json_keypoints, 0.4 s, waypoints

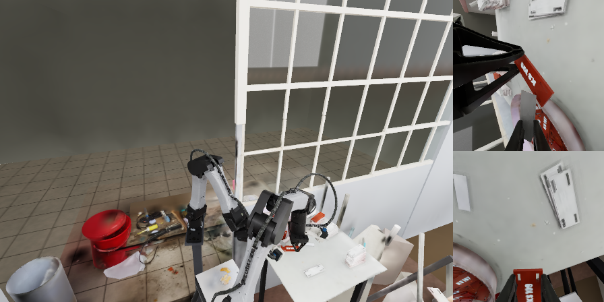R 359 -65 74, 6 -4 -100, -43 -90 1, 27. L 297 -13 82, 88 -1 -48, -48 -6 -88, 12. Camera -136 -595 800, 31 86 -40, 94 -33 0
{"right": {"points": [352.0, -59.7, 194.0, 369.0, -43.5, 74.0, 349.0, -85.8, 74.6]}, "left": {"points": [191.3, -12.0, 139.4, 288.9, -14.4, 67.8, 304.5, -12.4, 96.3]}}

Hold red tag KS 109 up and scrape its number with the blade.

{"right": {"points": [352.5, -59.6, 194.0, 367.9, -48.2, 74.2, 352.3, -81.1, 74.6]}, "left": {"points": [205.1, -18.4, 129.0, 304.8, -21.4, 61.0, 316.8, -19.9, 83.2]}}
